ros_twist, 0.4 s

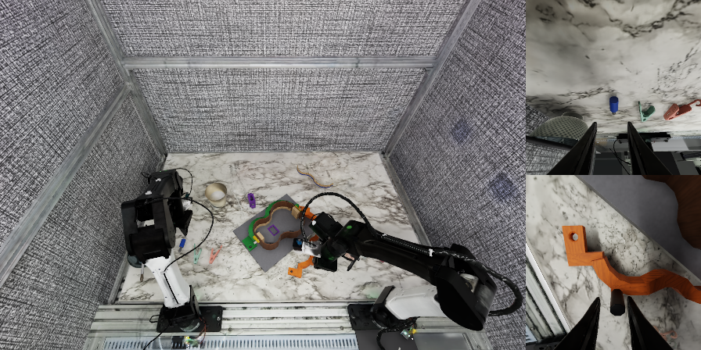R 164 -119 52, 3 21 -98, 97 -26 -2, 33. L 276 384 64, -29 4 -95, -14 -99 0, 39. Camera -127 75 880, 64 -1 -77, -1 -100 0

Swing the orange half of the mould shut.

right_twist: {linear: {x: 0.002, y: 0.000, z: 0.003}, angular: {x: -0.01, y: 0.00, z: 0.00}}
right_gripper: {position: 0.034}
left_twist: {linear: {x: 0.000, y: 0.000, z: 0.000}, angular: {x: 0.00, y: 0.00, z: 0.00}}
left_gripper: {position: 0.040}
